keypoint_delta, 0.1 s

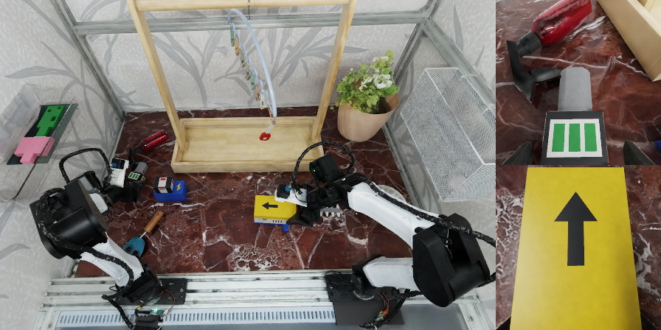R 110 775 355, -61 79 6, 9 0 100, 73. L -432 822 497, 22 56 80, 97 0 -26, 71. Camera 867, -2 83 56, 100 3 0

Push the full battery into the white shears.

R500500500504500541496500458 L500507505494500505503498501
